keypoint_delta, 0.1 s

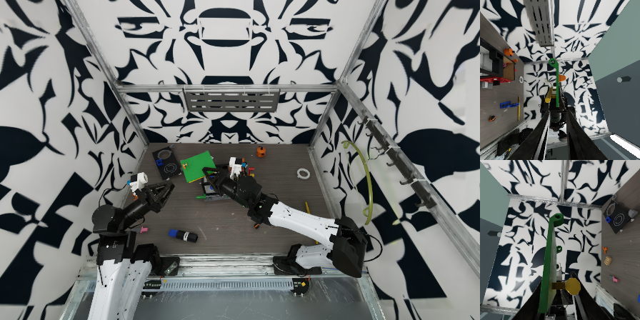R -115 531 375, -82 -5 56, 2 99 13, 30. L -235 529 316, 74 -13 66, -2 -98 -18, 27. Camera 891, 1 77 63, 100 -1 0

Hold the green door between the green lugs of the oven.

R497500496498534500498475493 L501505500498494500501503501
